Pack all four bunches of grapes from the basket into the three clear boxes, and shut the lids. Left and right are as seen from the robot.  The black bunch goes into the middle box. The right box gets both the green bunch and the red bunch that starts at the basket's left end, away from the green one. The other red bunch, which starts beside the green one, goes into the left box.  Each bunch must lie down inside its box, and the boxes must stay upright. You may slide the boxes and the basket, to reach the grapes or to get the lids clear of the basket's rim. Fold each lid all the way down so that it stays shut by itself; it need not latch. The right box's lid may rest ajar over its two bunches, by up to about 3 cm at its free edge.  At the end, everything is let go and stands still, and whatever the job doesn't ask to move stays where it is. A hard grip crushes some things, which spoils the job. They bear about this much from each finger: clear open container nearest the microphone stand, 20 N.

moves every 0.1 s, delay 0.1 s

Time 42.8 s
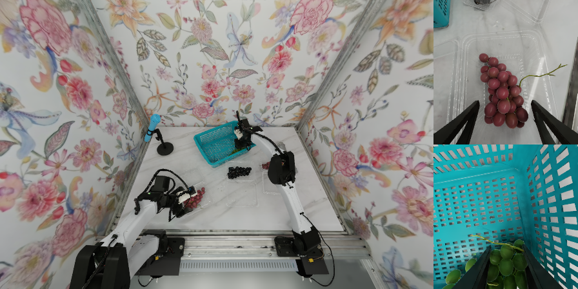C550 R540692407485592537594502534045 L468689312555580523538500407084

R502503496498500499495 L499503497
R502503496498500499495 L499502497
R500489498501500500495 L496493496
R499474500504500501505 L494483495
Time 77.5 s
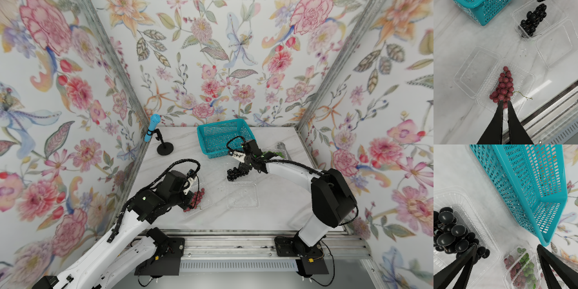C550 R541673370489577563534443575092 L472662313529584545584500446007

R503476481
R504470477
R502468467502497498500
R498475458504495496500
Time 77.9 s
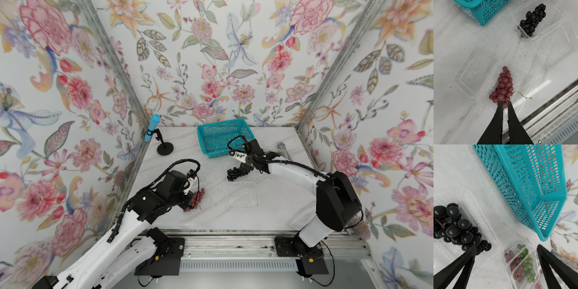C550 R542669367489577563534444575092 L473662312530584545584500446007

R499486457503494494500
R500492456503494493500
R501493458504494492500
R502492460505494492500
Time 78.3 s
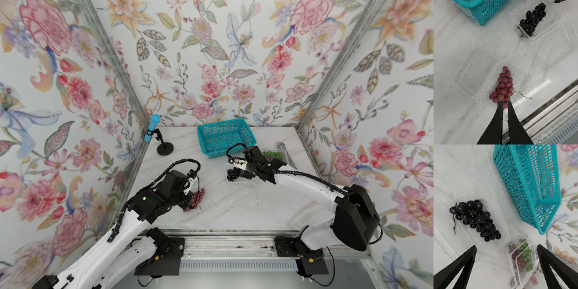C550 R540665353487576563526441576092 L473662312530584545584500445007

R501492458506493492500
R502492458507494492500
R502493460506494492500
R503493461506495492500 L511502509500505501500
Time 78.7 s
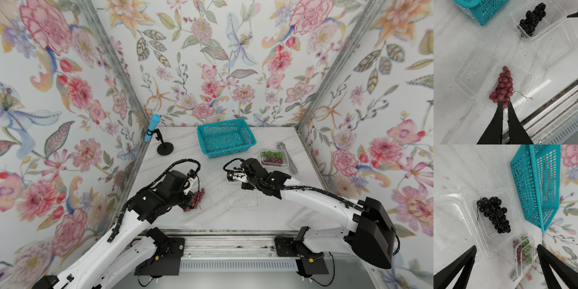C550 R538665339486575565514437576092 L473662312530584545584500445007

R504494461507495492500 L523504519499511501500
R505495461506496492500 L531502526500515501500
R506496460506496492500 L538496532502517499500
R506495461507497493500 L541488535506519496500
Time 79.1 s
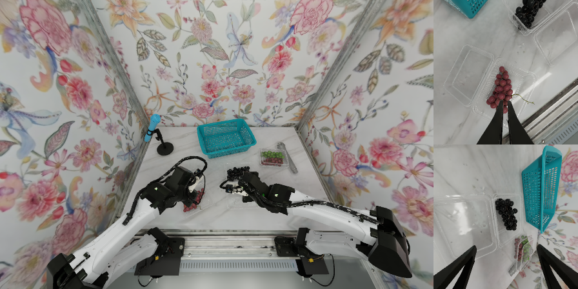C550 R536664326484573567503433574092 L477668316528589535578500438007

R508496462507497493500 L542484536507519495500
R509500465506497493500 L542487535506520496500
R510503468506498493500 L542490534505520497500
R510506471506499493500 L541490532505520497500
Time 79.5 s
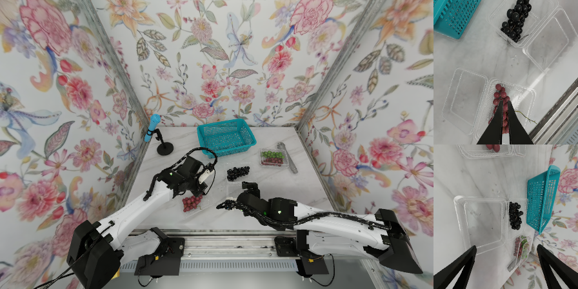C550 R534665313482571568492430571092 L487668325535589530566499425007

R510513478506499494500 L542491531504520497500
R510521486506501495500 L543491531504521497500
R510525491506501496500 L541492529503520497500
R505527498505501498500 L541494528503521497500
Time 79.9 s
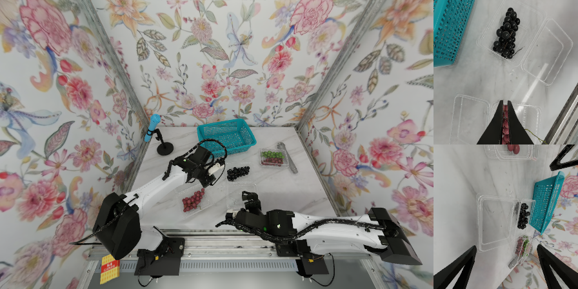C550 R535671305484570569484429569092 L498669335539589523552499414007

R501525503505501501500 L541495526502521498500
R499523507505502503500 L539496524501521499500
R498520508505502503500 L538500522500521500500
R497518508504501504500 L537503520499522500500
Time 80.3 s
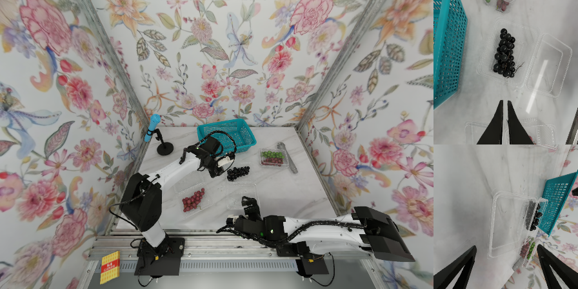C550 R537682304486570570482429568092 L510669346544588517535501406007

R496514508504501504500 L534504516498520501500
R497507508504501503500 L529516509498516500500
R497500506504500502500 L523526502497511500500
R498495505504500501500 L519530499497508500500
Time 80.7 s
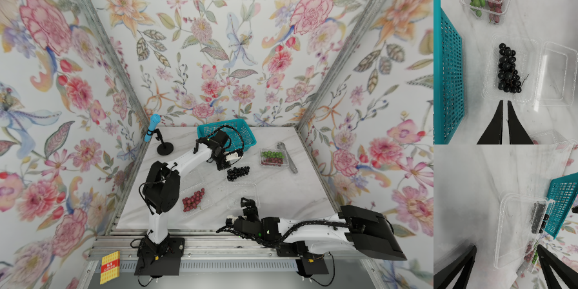C550 R537688305485570570483428568092 L519671354545589511520502402007

R501495509504500500500 L518530501499505499500
R503496513503501499500 L517525503500503498500
R504497515503501499500 L515520503501502497500
R503498513 L512518501500502497500
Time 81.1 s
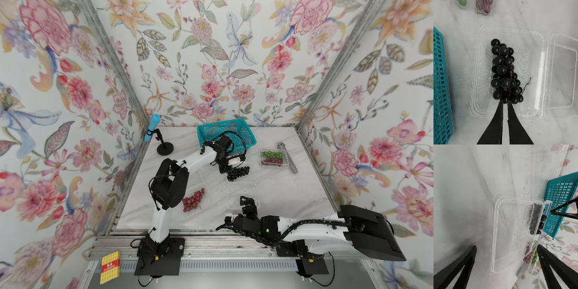C550 R535687307484568571486427567092 L523682353544590506514500401007

R501499510 L508518499
R501499509 L506516499
R501499508 L505514498
R501499507 L504514498
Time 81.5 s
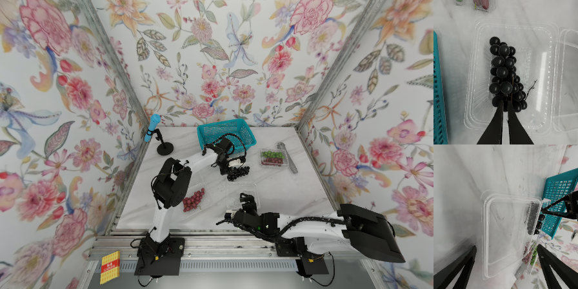C550 R535687310484568572487426566092 L524686354545589507514500401007

R501500506 L504514498
R502500507 L503514498
R502500506 L502514498
R502500505 L501514497
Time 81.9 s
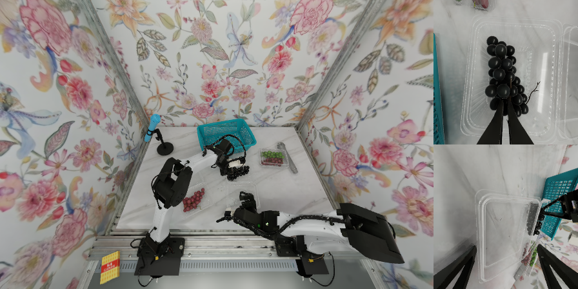C550 R535687312484568572486427566092 L524688354546589507513501401007

R501499503 L501512497
R502499502 L501510497
R502499501 L501509496
R502499501 L501509497
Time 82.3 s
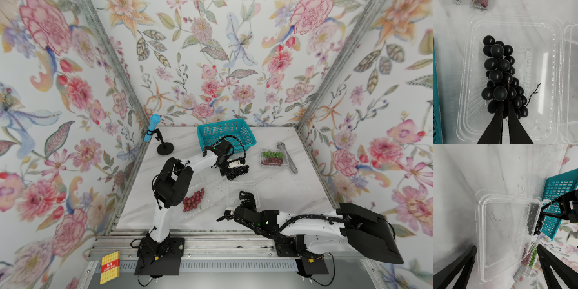C550 R535687313484568572485427566092 L524689354546588508513502401007

R502499501 L500509497
R502499501 L500508497
R502498501 L500507496
R502498501 L499507496
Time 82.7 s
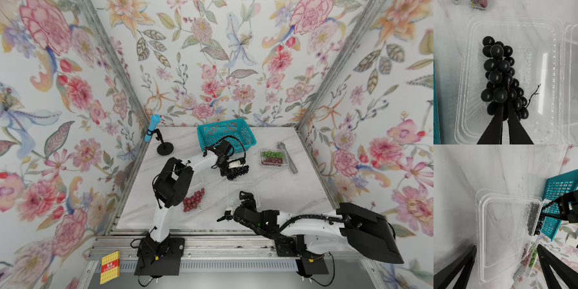C550 R535687313484568572485427566092 L525690354547588507513501401007

R501498501 L498506497
R501498501 L498505497
R501498501 L498505497
R501498501 L498505497
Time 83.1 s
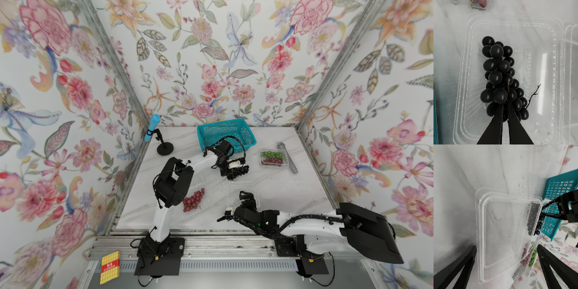C550 R536687313484568572484427566092 L525690354547588506512501401007

L498504497
L498504497
L498504497
L498504497
R500499505 L497505497
R500499509 L495506497
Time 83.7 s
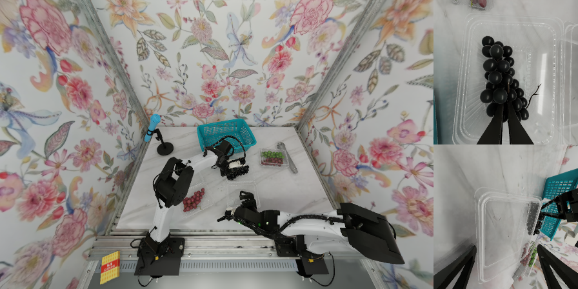C550 R536687313484568572484426566092 L525690354548588506512500401007

R499499508 L495506497
R496498505 L495506496
R493485502 L495506494498500502500
R493472502501499503500 L495506494498500502500
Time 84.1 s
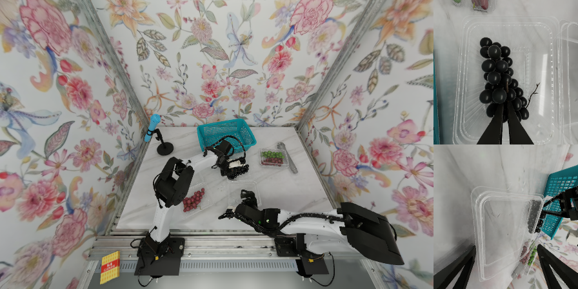C550 R538687315487568572483427566093 L525690355548587507512502401007

R493461502500499503500 L495505494498500503500
R491455502500499503500 L494505494498499503500
R490465503501500503500 L494505494498499503500
R492479503 L494505493497499503500
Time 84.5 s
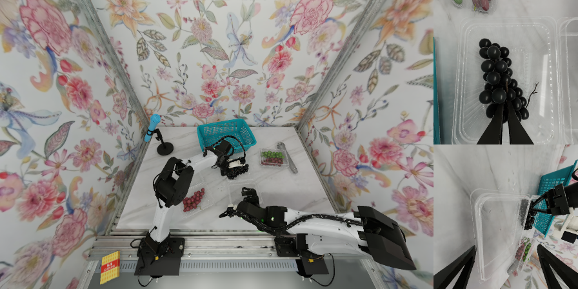C550 R537678315485568572483427566093 L525690355549587508512502401007

R496507503 L494505493497499503500
R495524504 L494505493497499503500
R496527504 L494505493497499503500
R495518513 L494505493497499503500
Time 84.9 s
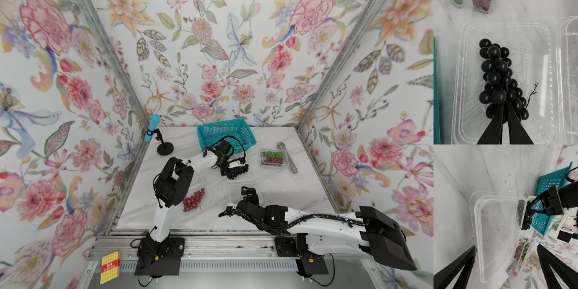C550 R537680315486568572483427566093 L525690355549587508512502401007

R491504522503499504500 L494505493497499503500
R490484517505499505500 L495501494497500503500
R490471505506497504500 L497498495497500503500
R490463497506497504500 L498496496497499503500
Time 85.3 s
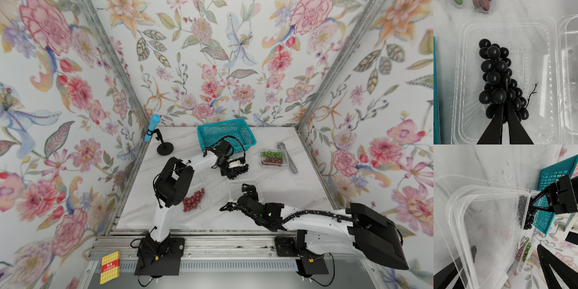C550 R539681321488566574485425564093 L526690355549587508512502401007

R490447503507497504500 L495474495497499503500
R491440509507498503500 L492453495498499503500
R494442521503498500500 L474441500
R496448531498499498500 L459432508503500499500
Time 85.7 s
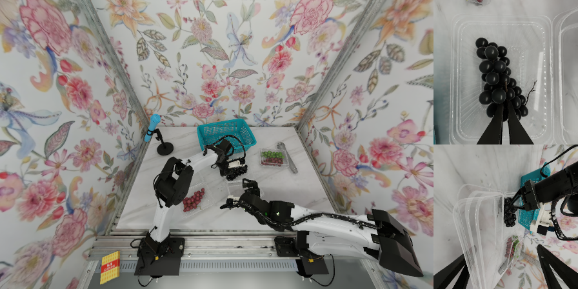C550 R536665322483559579489419558093 L523689352544590501512495401007

R498470524495498496500 L465439511506500497500
R494490508494495496500 L468438514508500495500
R492508495494493495500 L475441512509502495500
R492511493494494496500 L473440510509503494500
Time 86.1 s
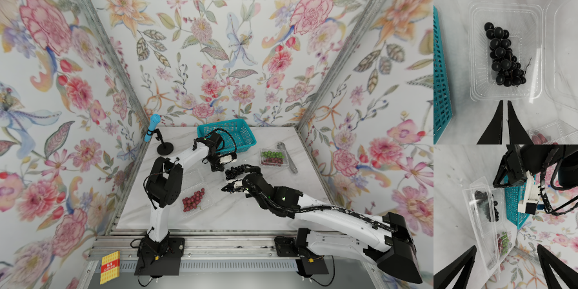C550 R538653331486558580490419557093 L510681353541591499515492401007

R491507495496496499500 L481444511510502494500
R490500508494496499500 L476444510511501494500
R491491521493497500500 L474445507511502494500
R492483532493498500500 L468444505510502494500
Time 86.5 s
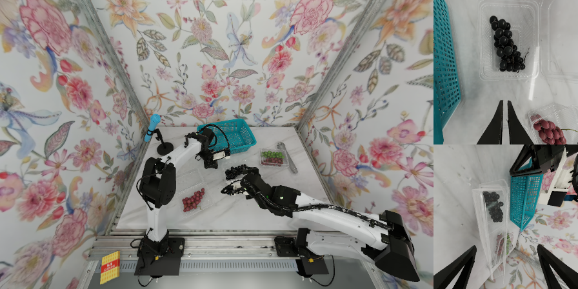C550 R537655331486563577485422561093 L501674354541591498514491401007

R495485524495498501500 L474449506510501494500
R495493523494499503500 L473454501510502495500
R497500526493501505500 L472458495510503495500
R498500534492504507500 L466459491510503495500
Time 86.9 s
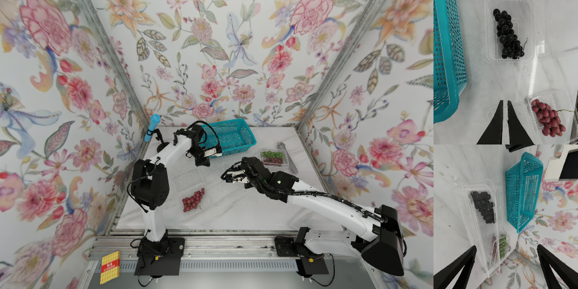C550 R536651341486567573488425565093 L491669354542591498514491401007

R498498527494504506500 L472464493510502495500
R497502527494505508500 L473468489510500496500
R497507530493507510500 L474473484509499496500
R498510535492508512500 L473473482509499496500
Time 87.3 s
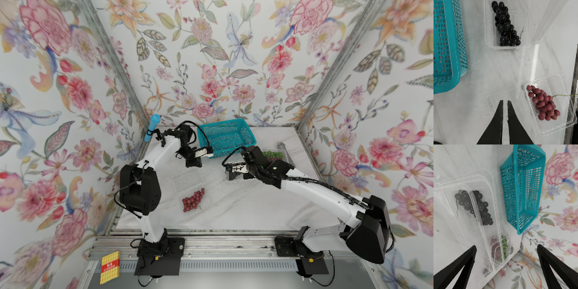C550 R537651351488571570495429571093 L480666350543590499515492401007

R500515536492510513500 L476472483511491496500
R499518532493511514500 L481474482512484496500
R496520528495511514500 L488476477512479496500
R495520527496510514500 L491476481513474496500
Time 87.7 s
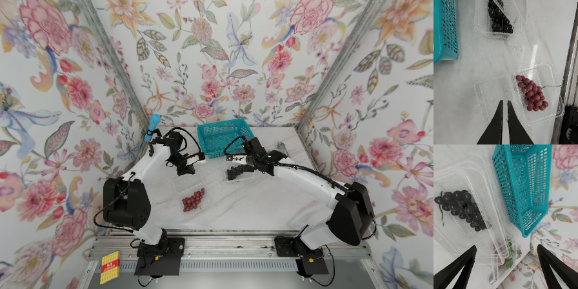C550 R540658361490576564509436577093 L473666339544590502523491403007

R495519524497509513500 L494478482513471496500
R495518522499509513500 L496480481513470497500
R494517518500508511500 L499481481512469497500
R494518514501506510500 L502481483512470497500
